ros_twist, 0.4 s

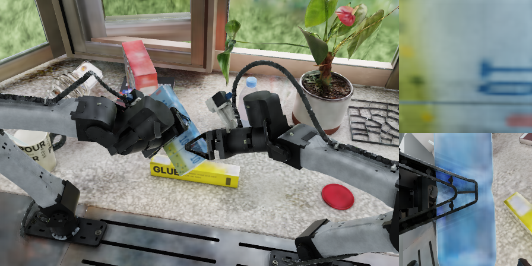R 147 -6 230, 14 90 -41, 79 -35 -51, 78. L 173 57 237, 79 -34 -52, 17 -69 71, 84. Camera -448 -105 833, 72 12 -68, 18 -98 2

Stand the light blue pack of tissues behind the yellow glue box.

right_twist: {linear: {x: 0.000, y: -0.001, z: -0.001}, angular: {x: 0.00, y: 0.00, z: 0.01}}
right_gripper: {position: 0.037}
left_twist: {linear: {x: 0.000, y: 0.001, z: -0.001}, angular: {x: 0.00, y: 0.00, z: 0.00}}
left_gripper: {position: 0.070}
